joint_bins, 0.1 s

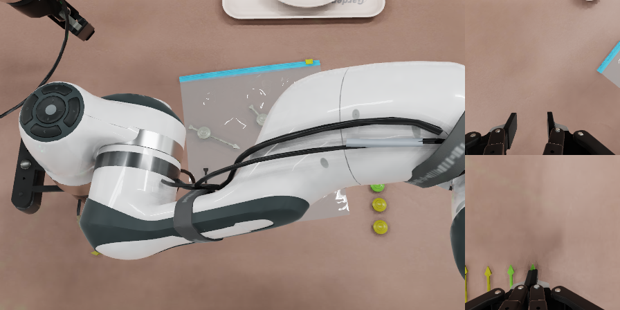R joints 55 68 31 -58 -32 123 -6, 235 238 16, 2 9 -100, 100 2 2, 2. L joints -22 9 -5 -140 -8 161 23, 497 287 124, 20 -17 -97, -65 -76 0, 40. Camera -1 0 865, 35 3 -94, 3 -100 -2

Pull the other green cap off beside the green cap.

128 128 128 128 128 128 128 0 128 128 128 128 128 128 128 113
